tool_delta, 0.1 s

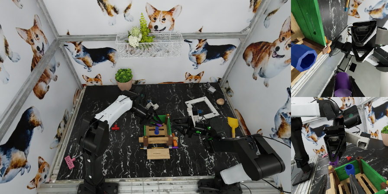R 140 677 394, -97 -8 21, 18 32 93, 38. L 61 682 393, 82 43 -37, 48 -88 4, 21. Camera 891, -1 76 64, 100 1 0

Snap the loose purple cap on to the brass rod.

R500500500500500500501 L510510501489504493479
